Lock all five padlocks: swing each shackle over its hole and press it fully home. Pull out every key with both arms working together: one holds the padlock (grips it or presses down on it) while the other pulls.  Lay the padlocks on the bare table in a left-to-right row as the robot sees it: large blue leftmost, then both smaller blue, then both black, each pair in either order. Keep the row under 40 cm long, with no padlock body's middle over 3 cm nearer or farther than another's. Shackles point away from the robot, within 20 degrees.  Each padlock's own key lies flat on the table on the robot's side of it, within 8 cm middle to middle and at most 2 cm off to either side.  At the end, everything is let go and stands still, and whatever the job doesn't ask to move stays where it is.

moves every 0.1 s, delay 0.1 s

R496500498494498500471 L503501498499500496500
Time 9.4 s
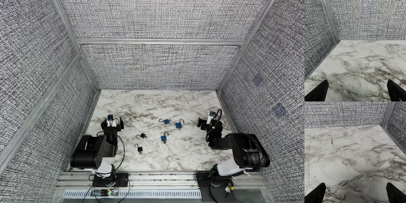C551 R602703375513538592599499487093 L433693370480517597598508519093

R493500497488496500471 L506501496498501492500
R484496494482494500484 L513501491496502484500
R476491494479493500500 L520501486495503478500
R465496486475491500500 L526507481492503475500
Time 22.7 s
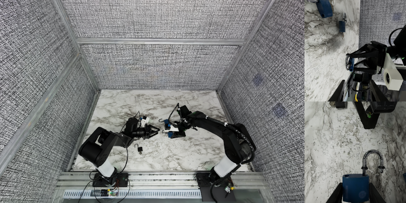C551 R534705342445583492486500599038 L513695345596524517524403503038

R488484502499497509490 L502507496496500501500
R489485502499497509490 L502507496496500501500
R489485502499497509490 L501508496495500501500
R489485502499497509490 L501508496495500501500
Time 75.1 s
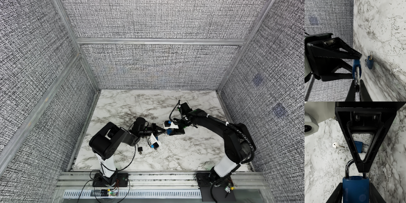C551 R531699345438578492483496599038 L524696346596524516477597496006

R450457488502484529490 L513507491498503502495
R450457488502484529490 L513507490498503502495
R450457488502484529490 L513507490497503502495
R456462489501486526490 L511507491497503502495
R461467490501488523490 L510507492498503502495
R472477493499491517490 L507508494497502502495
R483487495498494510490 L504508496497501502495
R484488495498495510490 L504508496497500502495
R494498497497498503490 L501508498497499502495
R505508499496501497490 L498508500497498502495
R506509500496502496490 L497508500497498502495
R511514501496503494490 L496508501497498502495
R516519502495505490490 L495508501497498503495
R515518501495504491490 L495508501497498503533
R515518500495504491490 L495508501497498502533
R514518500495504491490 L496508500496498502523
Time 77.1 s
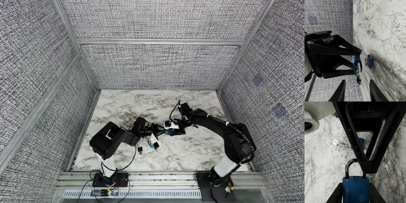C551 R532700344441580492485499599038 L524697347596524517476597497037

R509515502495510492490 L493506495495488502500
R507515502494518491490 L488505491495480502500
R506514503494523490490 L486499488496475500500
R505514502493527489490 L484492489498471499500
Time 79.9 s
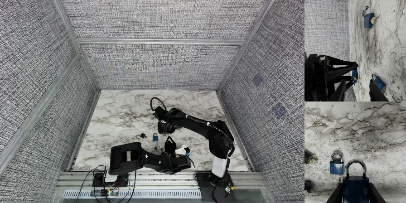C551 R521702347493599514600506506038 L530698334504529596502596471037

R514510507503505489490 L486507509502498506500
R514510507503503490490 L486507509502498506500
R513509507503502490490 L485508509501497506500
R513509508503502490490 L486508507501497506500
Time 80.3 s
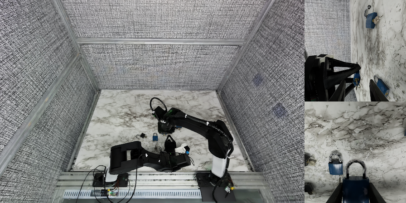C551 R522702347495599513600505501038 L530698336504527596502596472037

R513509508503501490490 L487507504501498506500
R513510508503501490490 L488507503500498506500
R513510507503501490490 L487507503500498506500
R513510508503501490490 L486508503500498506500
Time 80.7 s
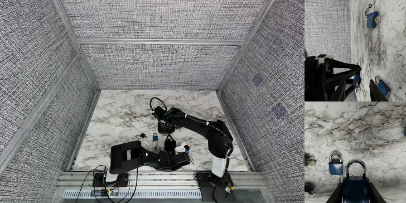C551 R522702347495599513600505501038 L530698336503527596501596473037

R513510508503501490490 L486508503500498506500
R513510508504501491490 L486508502500498505500
R513510508504501491490 L486508502500498506500
R513510508504501491490 L486508502500498506500
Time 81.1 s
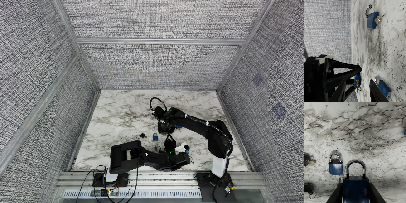C551 R522702347495599513600505501038 L530697337503527596501596473037

R513510508504501491490 L486508502500498506500
R513510508504501491490 L486508502500498505500
R513510508504501491490 L486508502500497505500
R512510507503501491490 L486508502500497505500
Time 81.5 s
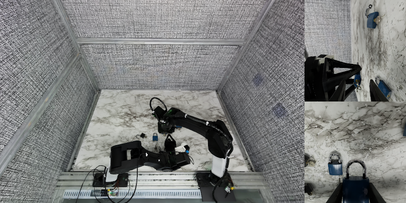C551 R522702347496599514600504501038 L530697337504527596501596473037

R510508505502501493490 L486508502500497506500
R508505503501501495490 L486508502500497506500
R506501502501500496490 L486508502500497505500
R506501502501500497490 L486508502500497505500
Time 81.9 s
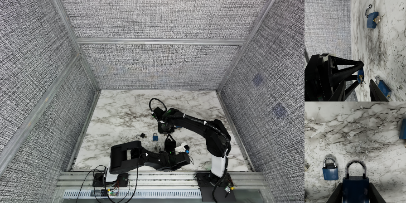C551 R524704348500599515600500500038 L530698337504527596501596473037

R506501502501500497490 L486508502500497505500
R506501501501500497490 L486508502500497505500
R506501502501500497490 L486508502500497505500
R506501502501500497490 L487508502500498505500
R506501501501500497490 L489506501500498505500
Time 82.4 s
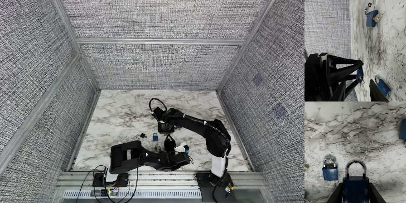C551 R524704348500599515600500500038 L529698337502527596500596473037

R506501501501500497490 L493503501500499503500
R506501501501500497490 L496500500
R506501501501500497490 L497500500
R506501501501500497490 L497500500
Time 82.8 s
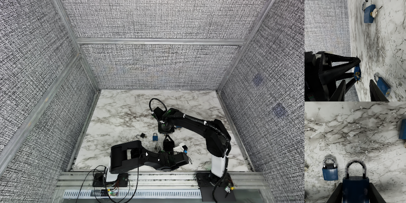C551 R524704348501599515600499500038 L527700337501528596498596472037

R505501501 L497500500
R504501500 L497500501
R503501499 L497499501
R503501499 L497500500
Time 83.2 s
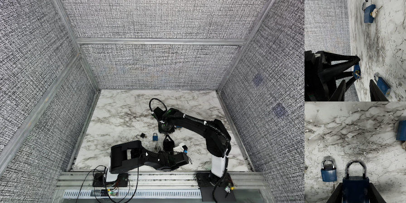C551 R524704349502599516600498500038 L527700337501528596498596472037

R503501499 L497499500
R502501499 L497499500
R502501499 L497500503
R502501499 L497501506502500500500
R502501499 L497503512
R502501499 L498503516502501498500
R502501499 L501501515
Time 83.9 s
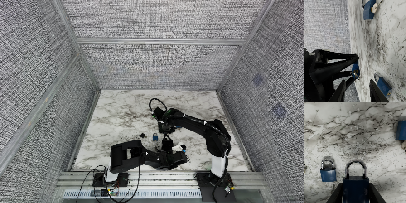C551 R525704349502599516600498500038 L525701339500527596497596473037

L504500512501502498500
L508499507500503498500
L508499503500503498500
L506499501
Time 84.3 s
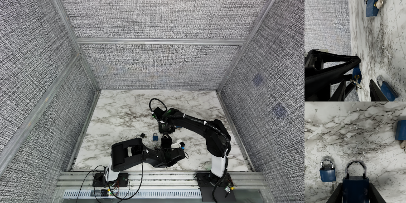C551 R525704348503599516600497500038 L525702343499526597498597474037

L505499500
L505500500499502499462
L504501500499502500462
L504501500499502500484
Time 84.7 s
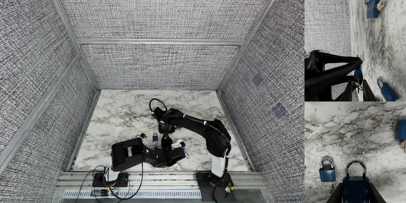C551 R525704348503599516600497500038 L525702343500526597499597474008

L504498500
L504498500
L504498500
L504497498
L504497496
L503496491
L503494487
L502493483
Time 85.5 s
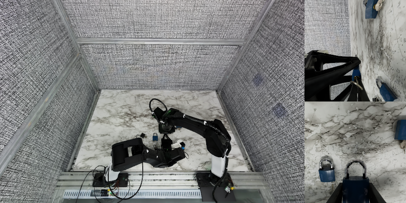C551 R525705348503599516600497500038 L525702343500526596499596474001

L502491479
R499498503 L502489479
R499498503 L502489479
R499498503 L502490483
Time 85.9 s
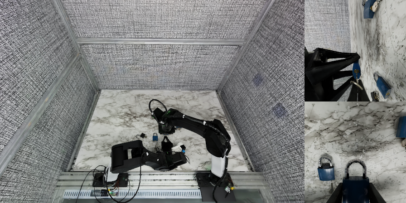C551 R525705347504599514600496501038 L525701338500526597498597474001

R499498504 L502490486
R499499503504501501490 L502489491497500497499
R498501502505500501490 L504489494495500496499
R498504499509500501490 L504494493489500496499
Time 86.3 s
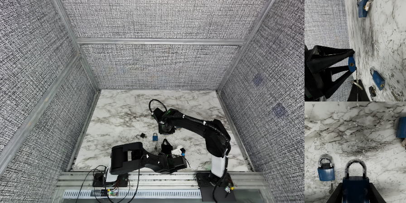C551 R525706347504599515600496501038 L524703334499528596495596472001

R498505497512501501490 L505499490484500496499
R494503495515501502490 L504503488480500497499
R491499497517501505490 L502507486478500497499
R490498501519502506490 L500511485477500498499
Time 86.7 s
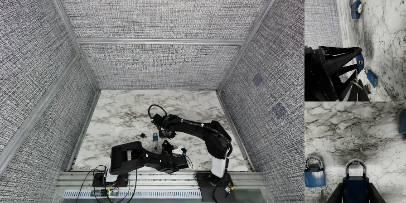C551 R527712344508598521600492502038 L525704332499541591497591459001

R491499503519502506490 L500512485476500499499
R491500506517503506490 L502510487479500498499
R490500507515503506490 L502509490482500498499
R491499510512503506490 L502509493488500498499
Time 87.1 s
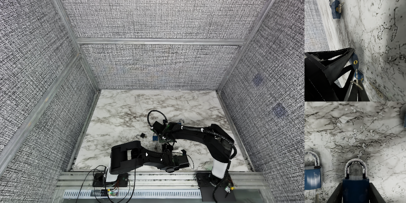C551 R527716341507595532600491503038 L525710329498558581496581442001

R492499510510503506490 L503508495492501498499
R492500509508502505490 L504507497496501497499
R493501507506502504490 L504508498497501498499
R494501506505502504490 L503509498
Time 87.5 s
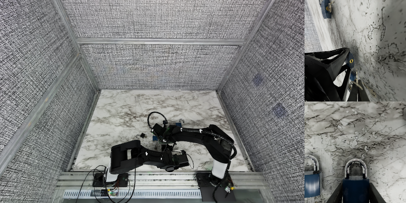C551 R526718342505593537600494501038 L525712327498564577497577436001

R495503505504502503490 L501511499
R496506504504501502490 L500512499
R497505504504501502490 L500510499
R497506503503501501490 L501508499
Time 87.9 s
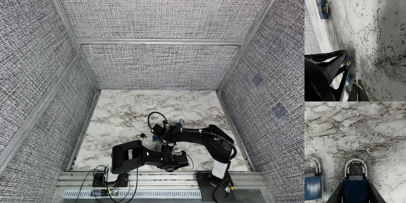C551 R525719343504592538600496501038 L525715327499564577497577436001

R497505503503501501490 L502507499
R496503504503501501490 L501505499
R497502504503501501490 L500505499
R497501503503501501490 L500504498
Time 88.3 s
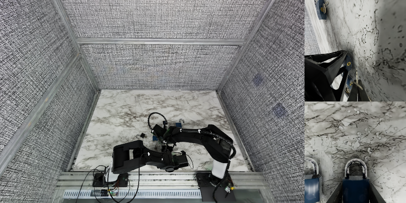C551 R525721343504592539600496501038 L525716327499564577498577436001

R498501503503501501490 L500503499
R498501503503501501490 L500503499
R498501503503501500490 L500503499
R498500503503501501490 L500503499
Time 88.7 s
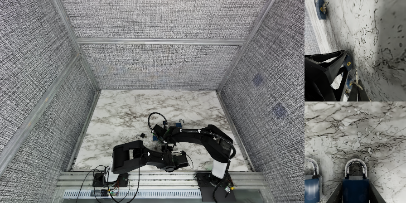C551 R525721343503592539600496501038 L525716327499564577498577436001

R497500503503501501490 L500503499
R497500503 L500503499
R498500503 L500502499
R498500503
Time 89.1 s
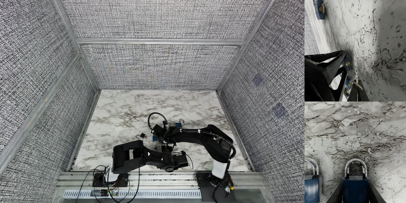C551 R525721343503592539600496501038 L525716327499565576498576435001

R498500503
R498500503
R498500503
R498500502
R498500501
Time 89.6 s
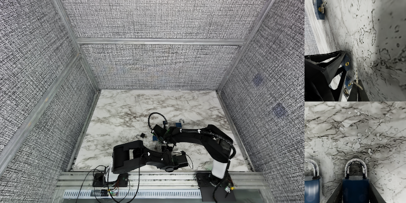C551 R525721343503592540600496501038 L525717327499565576498576435001

hold
hold
hold
hold
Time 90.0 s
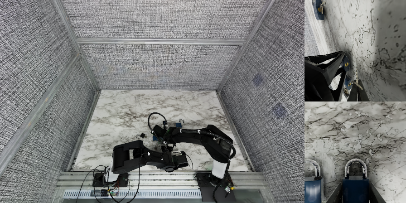C551 R524721343503591541600497500038 L525717327499565576497576435001

R500500500500501500523 L500500500500500500515
R500500500500500499523 L500500500500500500515
R500500500500500499521 L500500500500500500512
hold
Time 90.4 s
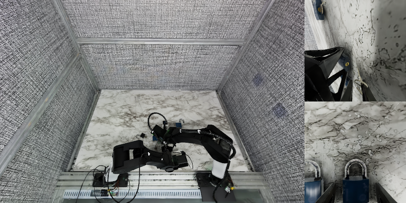C551 R525721344503591542600497500059 L525717327499565576497576435015

hold
hold
R499497499 L500500496
R499493499 L500500493
R499484499 L500496488
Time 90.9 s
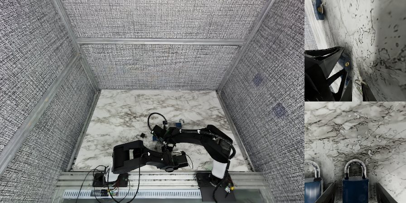C551 R525721344504591542600496500060 L525717327499565576497576435015

R498476500 L499492483
R498468500 L499483482
R499463500 L500474484
R500464501500501506500 L500464492501494495540
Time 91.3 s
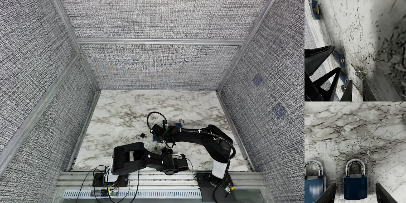C551 R524717344505591541600495500060 L524717323498566575494575434015

R501467502500503510500 L500457496500490491540
R503475506500505517500 L495458498500484486523
R505482509500507523500 L488463499499480484500
R506487513500508527500 L480473499497477482500
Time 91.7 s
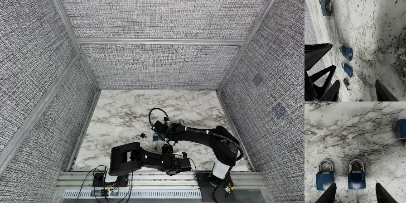C551 R525710345499590543600503497060 L524709322496566575505575434057

R501486516501508530500 L476479499497476482500
R495482521502507533500 L472481499496474480500
R493479524503507535500 L468483500496474480500
R493477525503506535500 L463485499496473481500
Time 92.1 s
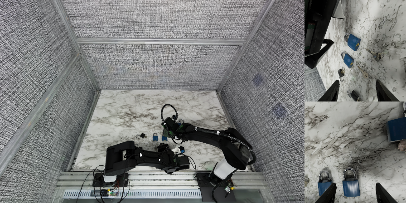C551 R531709350485588545596524485060 L519705322491569571531570436057

R492476525504506535500 L461486498496474482500
R491475524505505536500 L460486498496474482500
R490473524506505536500 L459487498496474482500
R489472522507505536500 L458487498496474482500
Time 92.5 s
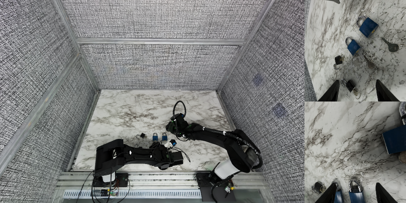C551 R534708357468581549583549474060 L508702323487574566558560444057

R488470521508505536500 L459488498496474483500
R486469517509504536479 L460489497496474483500
R486468515509505537479 L461490497496475483500
R485467512510505537488 L462490496496475484500
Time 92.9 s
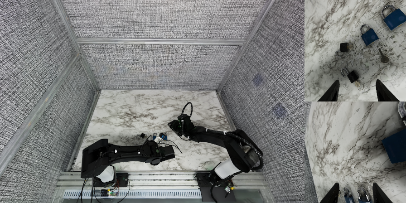C551 R535708361454570555564569466045 L496699323485579560580545460057

R485468510510505537500 L463491496495475484500
R486470508510504532500 L467492496495475484500
R487472508509503528500 L469494495495476484500
R489471508509501520500 L473495494495476484500
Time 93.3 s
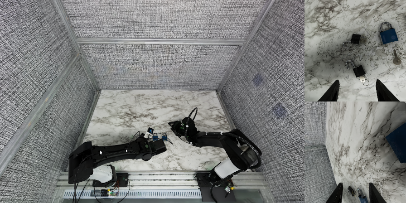C551 R534707362443554562540584464039 L486697324485583553594529480057

R490472507509499515500 L477495494494476484500
R492475505508497510500 L483501494494476484500
R494481502506496507500 L488507494494476484500
R495486500505496505500 L493518493495480487500
